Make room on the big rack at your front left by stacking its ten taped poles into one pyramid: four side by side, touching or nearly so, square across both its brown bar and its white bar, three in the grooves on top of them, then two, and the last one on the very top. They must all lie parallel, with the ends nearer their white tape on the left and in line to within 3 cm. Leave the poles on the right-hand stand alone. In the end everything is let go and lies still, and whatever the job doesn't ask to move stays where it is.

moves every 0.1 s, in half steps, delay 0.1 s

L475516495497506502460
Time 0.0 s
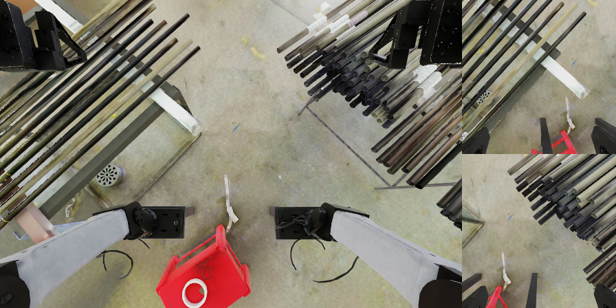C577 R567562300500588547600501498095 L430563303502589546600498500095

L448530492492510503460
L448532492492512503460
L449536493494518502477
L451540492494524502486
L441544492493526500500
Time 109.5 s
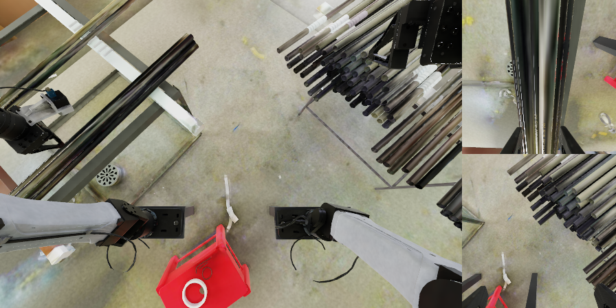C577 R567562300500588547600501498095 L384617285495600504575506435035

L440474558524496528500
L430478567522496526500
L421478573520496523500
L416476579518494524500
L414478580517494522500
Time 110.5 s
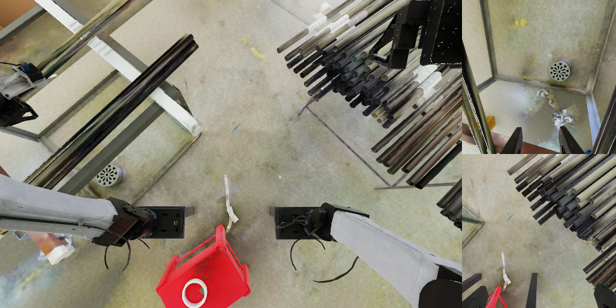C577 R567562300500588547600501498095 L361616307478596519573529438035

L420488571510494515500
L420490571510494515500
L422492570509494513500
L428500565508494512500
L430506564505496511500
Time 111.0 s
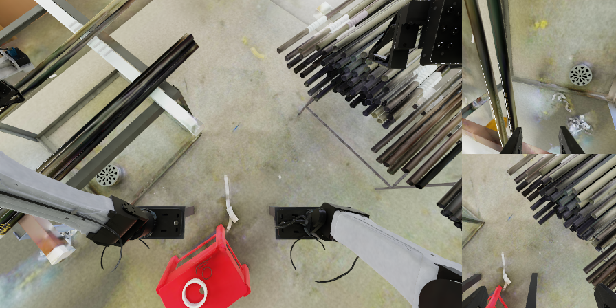C577 R567562300500588547600501498095 L347618321473593524571536440035

L436510558504494509500
L448518548503494508500
L460522534502494506500
L471520525502496506500
L472514524503496508500
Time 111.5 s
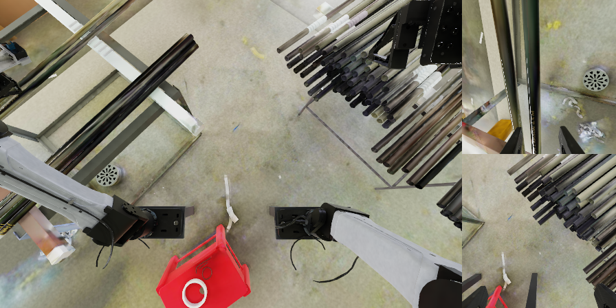C577 R567562300500588547600501498095 L337624330471592526571538441035

L477504520503496508500
L479500519504496509500
L480498516504496509500
L481500515504496509500
L483506514504496509500
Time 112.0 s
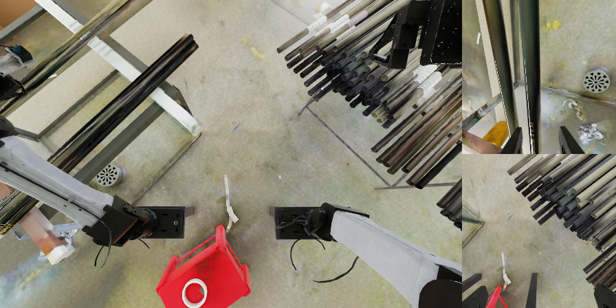C577 R567562300500588547600501498095 L336628331472593525571538441035

L483510514504496509500
L485514513503496508500
L488512511503496508500
L490508510502496506500
L490504507502496506500
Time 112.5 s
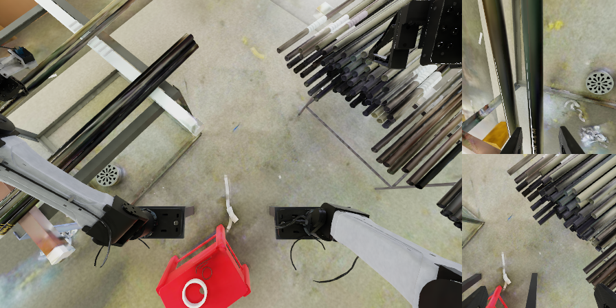C577 R567562300500588547600501498095 L335630332471592526571539441035

L488498508503496508500
L490498510503496508500
L490498510502496506500
L490494510502496506500
L488494508502496506500
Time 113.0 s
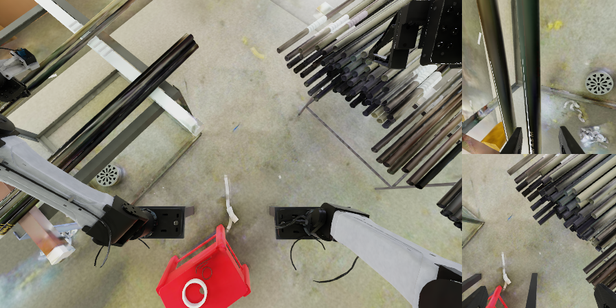C577 R567562300500588547600501498095 L335631332471592526571539441035

L488494508502496506500
L490494510502496506500
L490494510502496506500
L490492510503496508500
L490492510503496508500
L488492508502496506500
L488494508502496506500
L488492508502496506500
L490492510502496506500
L490492510502496506500
L490492510502496506500
L490492510502496506500
L488492508502496506500
L490492507502494506500
L492492506503496505500
L492492506503496505500
L492492506503498505500
L493494504
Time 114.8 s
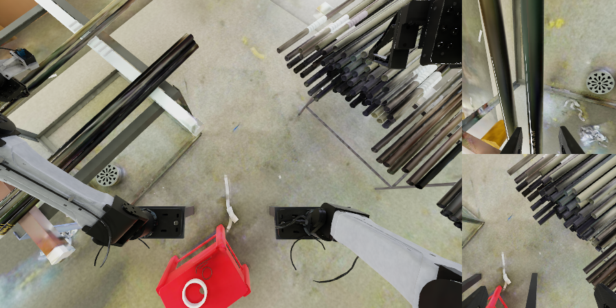C577 R567562300500588547600501498095 L334631332470592525571539442035

L493494504
L495494506
L496494505
L495494503
L488512508
L485528513
L481536515
L480536516
